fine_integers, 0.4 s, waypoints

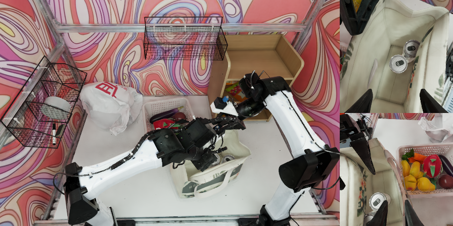R 289 -112 296, -8 74 -67, 100 10 -1, 22. L 198 -63 259, 36 -51 -78, -84 -54 -4, 66. Camera -131 63 872, 65 0 -76, -1 -100 -1
28941,-11218,29640,-16269,-17871,-7165,2160,19753,-6312,25921,23791,-13254,8532,6556

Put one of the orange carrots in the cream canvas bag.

31883,-15260,32640,-19939,-13978,-9903,2206,25882,2601,30921,24555,-11497,9117,6540
